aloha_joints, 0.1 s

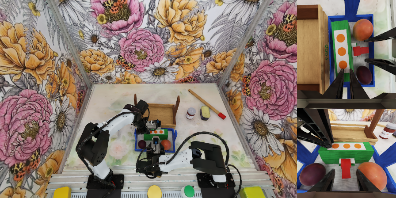R joints 84 115 63 -32 66 81, 189 23 55, 91 -5 -42, -4 -100 3, 53. L joints -32 97 69 -51 23 59, 256 66 92, -5 -42 -90, -100 8 2, 13. Camera -126 71 889, 63 -1 -78, -1 -100 0
[-0.561, 1.694, 1.212, -0.886, 0.396, 1.036, 0.14, 1.468, 1.999, 1.103, -0.550, 1.146, 1.408, 0.56]

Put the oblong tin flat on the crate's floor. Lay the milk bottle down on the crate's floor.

[-0.524, 1.609, 1.337, -1.069, 0.344, 0.901, 0.60, 1.437, 1.800, 1.115, -0.708, 1.107, 1.362, 0.86]
